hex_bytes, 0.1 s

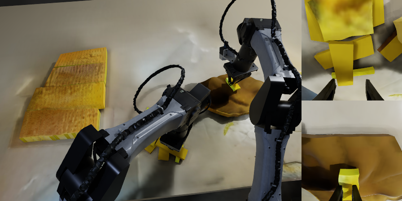R 312 642 491, 0 100 -1, 93 1 36, 16. L 79 651 258, 4 100 3, 48 -4 87, 49. Camera 707, 0 84 54, 100 0 0

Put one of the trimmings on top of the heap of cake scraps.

800800800800800800D768027FC8057FF7F88047B2
